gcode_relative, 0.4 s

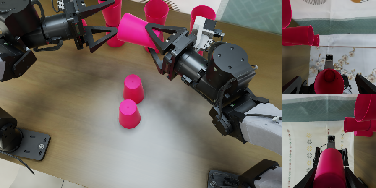R 243 -15 229, 53 85 -1, -1 0 -100, 50. L 275 86 228, 47 -88 -2, 3 0 100, 91. Camera -96 -68 705, 39 9 -92, 21 -98 -1

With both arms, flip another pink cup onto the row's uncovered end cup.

T1 G91 G1 X0.4 Y0.1 Z-0.3 A0.1 B0.1 C-0.1 S48.0
T2 G91 G1 X-10.5 Y-19.2 Z0.1 A0.0 B0.0 C0.1 S92.0
